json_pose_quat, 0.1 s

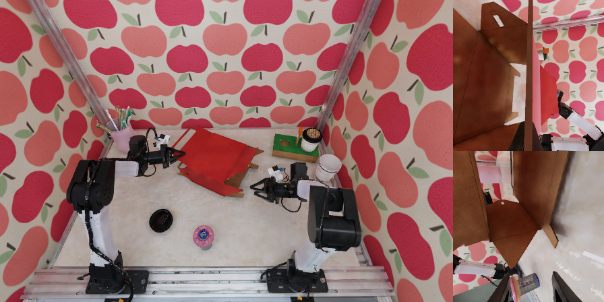R 304 -185 91, 25 88 -40, -12 -38 -92, 41. L 463 120 134, 27 -95 -15, -10 -18 98, 3. Camera -139 -82 861, 65 1 -76, -1 -100 -2
{"right": {"position": [0.304, -0.185, 0.091], "rotation": [0.544, -0.827, 0.120, -0.073], "gripper": 0.041}, "left": {"position": [0.463, 0.120, 0.134], "rotation": [0.639, 0.756, 0.047, 0.137], "gripper": 0.003}}

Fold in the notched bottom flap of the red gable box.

{"right": {"position": [0.306, -0.180, 0.072], "rotation": [0.542, -0.829, 0.116, -0.082], "gripper": 0.042}, "left": {"position": [0.464, 0.121, 0.132], "rotation": [0.635, 0.758, 0.054, 0.138], "gripper": 0.000}}
